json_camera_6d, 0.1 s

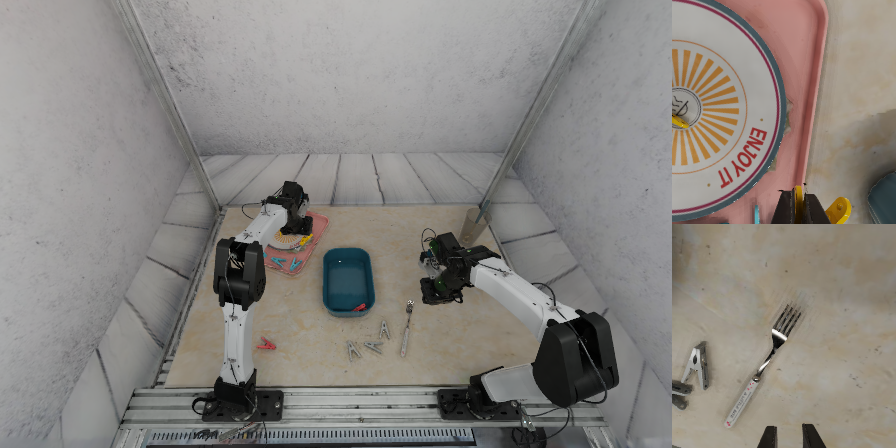R 268 219 821, -17 58 80, 97 -4 24, 16. L -114 28 1007, 20 31 93, 96 11 -25, 3. Camera 879, -1 -67 -74
{"right": {"position": [0.268, 0.219, 0.821], "rotation": [-0.174, -0.816, 0.552, 0.969, -0.043, 0.242], "gripper": 0.016}, "left": {"position": [-0.114, 0.028, 1.007], "rotation": [0.177, -0.944, 0.278, 0.963, 0.107, -0.247], "gripper": 0.003}}

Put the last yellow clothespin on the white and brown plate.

{"right": {"position": [0.268, 0.220, 0.820], "rotation": [-0.174, -0.815, 0.552, 0.969, -0.043, 0.243], "gripper": 0.015}, "left": {"position": [-0.134, -0.002, 1.037], "rotation": [0.080, -0.968, 0.237, 0.979, 0.032, -0.200], "gripper": 0.000}}
